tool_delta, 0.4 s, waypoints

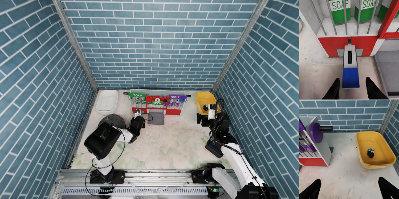R 373 693 456, 0 42 91, 100 0 0, 93. L -73 827 510, 6 47 88, 100 1 -7, 43. Camera 893, 1 77 64, 100 -1 0

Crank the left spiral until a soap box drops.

R500500500500500500501 L507498492501498501501
